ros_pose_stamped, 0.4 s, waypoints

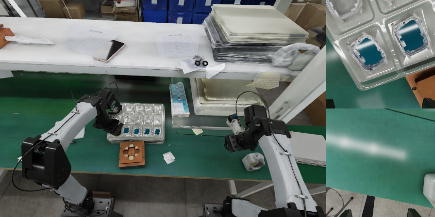R 241 -316 829, 22 6 -97, 22 -97 -1, 56. L 320 251 769, 10 -3 -99, -34 -94 -1, 87. Camera -69 -8 1466, 62 1 -79, 4 -100 2
right_pose: {position: {x: 0.2412, y: -0.3164, z: 0.8291}, orientation: {x: -0.987, y: -0.111, z: -0.115, w: 0.018}}
right_gripper: {position: 0.0560}
left_pose: {position: {x: 0.3195, y: 0.2515, z: 0.7692}, orientation: {x: 0.983, y: -0.174, z: 0.052, w: 0.006}}
left_gripper: {position: 0.0872}

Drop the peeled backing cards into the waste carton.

right_pose: {position: {x: 0.2414, y: -0.3161, z: 0.8289}, orientation: {x: -0.987, y: -0.113, z: -0.115, w: 0.016}}
right_gripper: {position: 0.0569}
left_pose: {position: {x: 0.3161, y: 0.0912, z: 0.7692}, orientation: {x: 0.928, y: -0.362, z: 0.086, w: 0.021}}
left_gripper: {position: 0.0882}
